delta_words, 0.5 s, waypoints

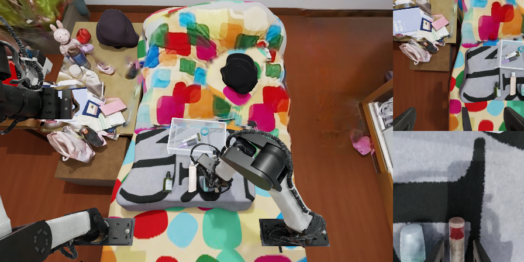R 91 943 241, 2 98 18, 100 -3 4, 31. L -349 471 306, 0 88 48, 100 -1 0, 94. Camera 964, 1 89 45, 100 -1 0

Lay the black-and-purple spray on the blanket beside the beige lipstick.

R left 19 up 96 away 18 tipnear 2 ccw 12 tipleft 3 open 10 L right 0 tipaway 0
